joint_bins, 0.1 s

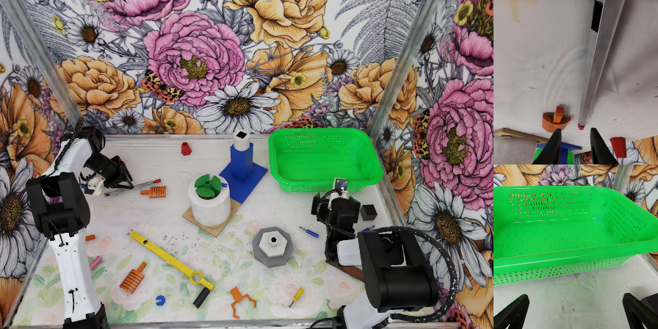R joints 1 89 21 47 14 2, 385 -339 86, 91 -22 -35, -22 -97 6, 92. L joints 12 137 121 -70 23 -100, 482 339 50, 13 -38 -92, 94 35 -1, 29. Camera -145 -50 876, 65 -1 -76, -2 -100 0

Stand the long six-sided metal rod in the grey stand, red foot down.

128 128 128 128 128 128 255 128 129 130 128 128 128 82
